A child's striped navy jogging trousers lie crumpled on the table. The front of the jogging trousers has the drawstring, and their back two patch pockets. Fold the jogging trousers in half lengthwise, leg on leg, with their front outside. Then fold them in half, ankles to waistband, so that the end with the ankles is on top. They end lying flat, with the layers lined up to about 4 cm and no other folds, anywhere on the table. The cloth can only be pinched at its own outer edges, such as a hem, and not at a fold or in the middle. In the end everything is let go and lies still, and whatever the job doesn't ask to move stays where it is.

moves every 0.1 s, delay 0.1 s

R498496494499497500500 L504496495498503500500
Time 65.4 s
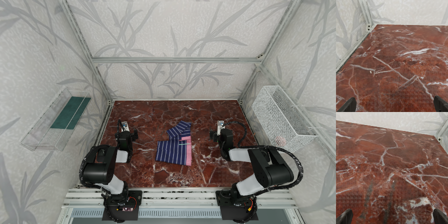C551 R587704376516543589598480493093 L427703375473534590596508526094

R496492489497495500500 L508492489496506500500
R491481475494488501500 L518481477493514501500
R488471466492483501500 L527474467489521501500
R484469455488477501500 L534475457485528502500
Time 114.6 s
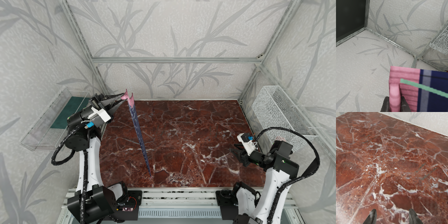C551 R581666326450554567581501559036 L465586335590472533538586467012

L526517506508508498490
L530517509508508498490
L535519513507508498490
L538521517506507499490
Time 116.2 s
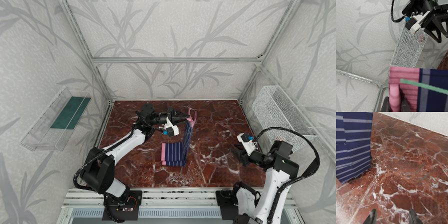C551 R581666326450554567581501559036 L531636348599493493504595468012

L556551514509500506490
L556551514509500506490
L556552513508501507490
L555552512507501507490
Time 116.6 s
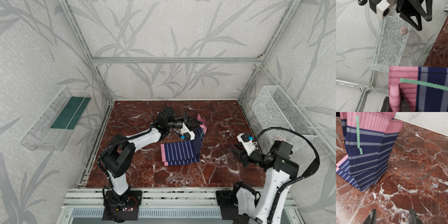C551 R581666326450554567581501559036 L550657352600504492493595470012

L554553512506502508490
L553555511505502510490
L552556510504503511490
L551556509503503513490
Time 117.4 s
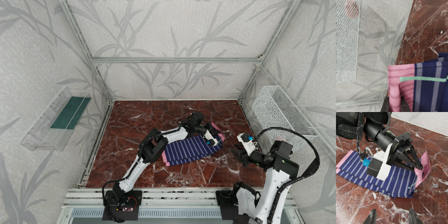C551 R581666326450554567581501559036 L584694360594531490467591474012

L540544504501500506490
L539536504502499501490
L536525504503497496490
L533515504503497492490
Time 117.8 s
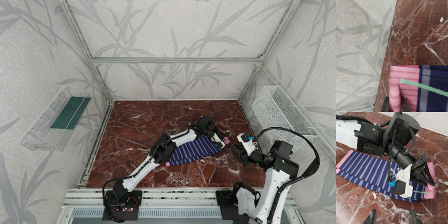C551 R581666326450554567581501559036 L597707363593536493463590475012

L524506503502497491490
L519498503502497490490
L512492501501499491490
L510487500502500491490
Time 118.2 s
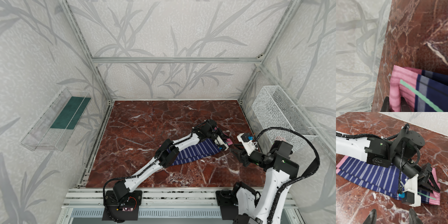C551 R581666326450554567581501559036 L602713364594534497466591475012

L508485499502501492490
L507486498502502492490
L507486497502502492490
L506489496502503493490
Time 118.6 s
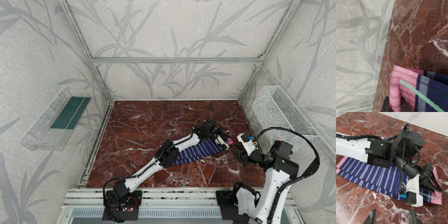C551 R581666326450554567581501559036 L603712365594533498468591475012

L505490496501503494490
L504493496501503495490
L503494496501502496490
L502494498501502497490
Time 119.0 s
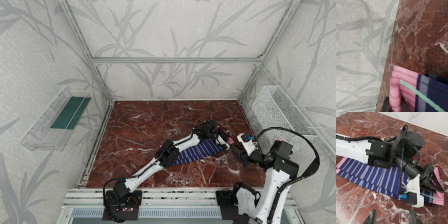C551 R581666326450554567581501559036 L604710364596529498472593476012

L501496498
hold
hold
hold
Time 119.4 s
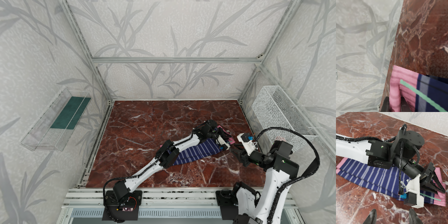C551 R581666326450554567581501559036 L604709364596527496473593477012

hold
hold
L499501501500499501506
hold
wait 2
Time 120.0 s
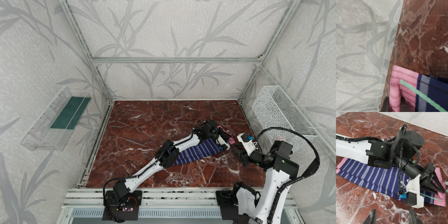C551 R581666326450554567581501559036 L604709364596527496473593477012

hold
L500500501500499501514
L500498501500499500513
L500497501500499500509
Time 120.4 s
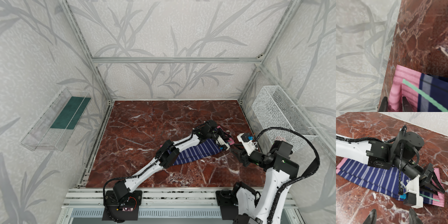C551 R581666326450554567581501559036 L604710363596528496472593476024

L500497501
L500495501
L501494500
L495487500500500499511
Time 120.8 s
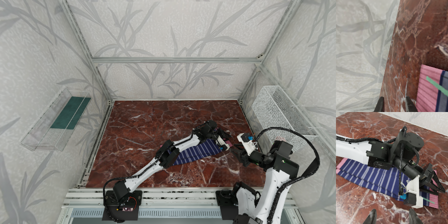C551 R581666326450554567581501559036 L604711364596528497472593476024

L489480500500500499511
L476462501500498499507
L468436505502496496500
L451422510495487497500
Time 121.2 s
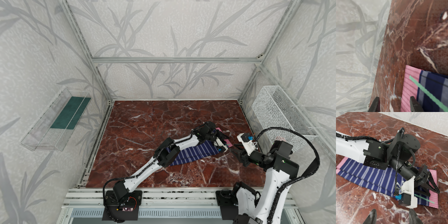C551 R581666326450554567581501559036 L598712360594535495465589471035

L438418517489477499500
L422430520479466503500
L414442521472458505500
L408454519467451505500
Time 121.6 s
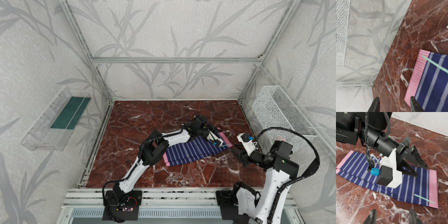C551 R581666326450554567581501559036 L575687362591538515473582450035

L404464518464447506500
R494503500498498500500 L400472518464446505500
R488506501496497501500 L397478517465446505500
R475514503490494500500 L393492514467459505500
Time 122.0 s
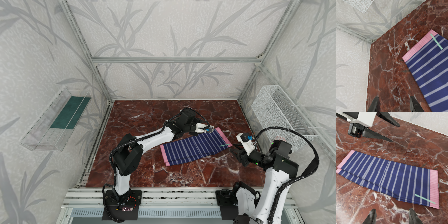C551 R578667325446554565578503562036 L547670365576549543505562422035

R468520506484495500500 L391503510470471504500
R457527511479497497508 L390513505472485503500
R454530517476502494508 L396514499473496500500
R451533524476509491508 L404511493474502495500
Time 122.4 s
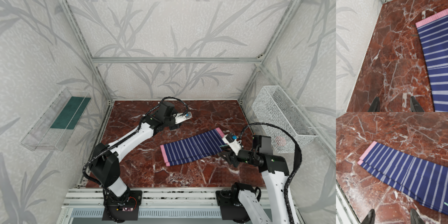C551 R560674321436566539563517576044 L511666372562560550529542414035

R452534530477515489500 L410508487476506492500
R450532534482520486506 L413507483478507489500
R447526535487521486500 L416504481479507486500
R441518537493522486506 L420497482482506482500
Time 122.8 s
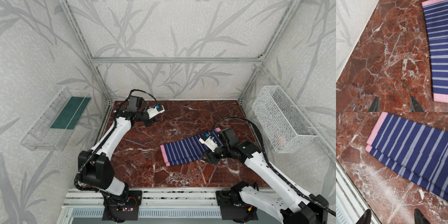C551 R542690323451586514569529567051 L476667374563565542538521410035

R438516537495522487500 L424491485484504479500
R436516535498523487505 L443496486486505480500
R437520532498523486500 L461500485488505481500
R441522528499522486500 L488500484491507485500
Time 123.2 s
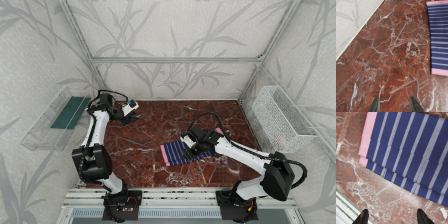C551 R521699329469595509582521554057 L449665374570560539545506411035

R446523525500522486500 L503497486494507488500
R455524521501520486500 L508496490496506491500
R461525517501519486500 L507497493497504492500
R469523515502516486500 L506499495497503493500
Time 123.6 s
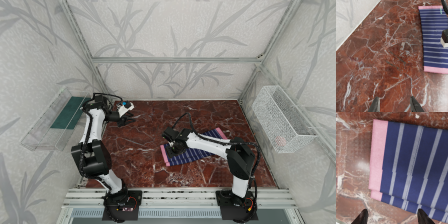C551 R502709333484598509591512540057 L449665372574558535541502409035

R474521513502514487500 L505499496497503493500
R485516511503512489500 L504500497497502494500
R493511509503509491500 L502501498497501496500
R501505508503506493500
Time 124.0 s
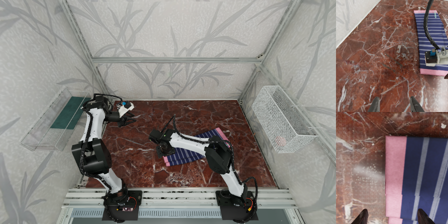C551 R493715335494599508595504530057 L451665371577555532539498408035

R503501508504504495500
R504500508504503496500
R503501508504502497500
R502500508504501497500
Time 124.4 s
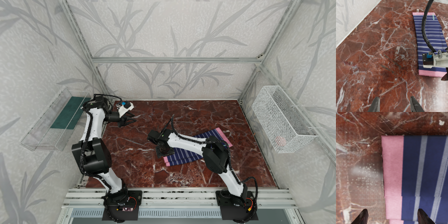C551 R494715335496600508596502527057 L451664371578554532539497408035

R501500508504501498500
R501501507503501498500
R501502504
R500501503
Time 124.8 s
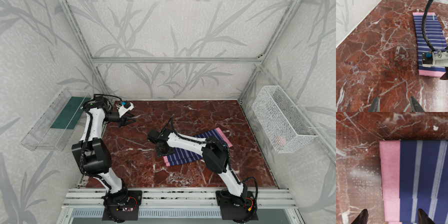C551 R494715337498599511596499527057 L451664371578554532539497408035

R500500501
hold
hold
hold
